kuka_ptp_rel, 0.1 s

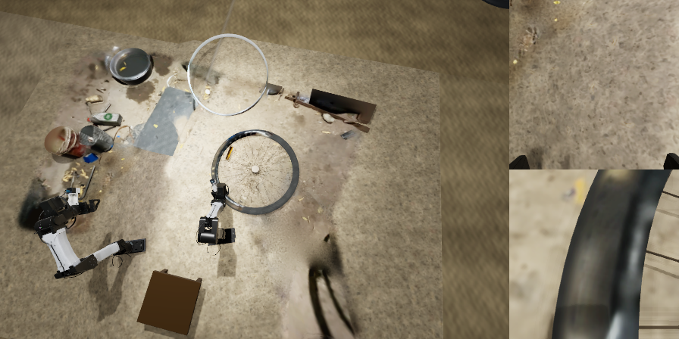R joints -12 90 30 3 -19 -28, 327 -317 14, 57 23 -79, 37 -93 0, 31. L joints 13 76 97 -83 6 10, 278 353 314, 48 1 -88, 1 -100 0, 95. Camera 63 -556 1414, 25 -3 -97, -12 -99 0

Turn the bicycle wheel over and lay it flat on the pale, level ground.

R: GRIP(0.0)
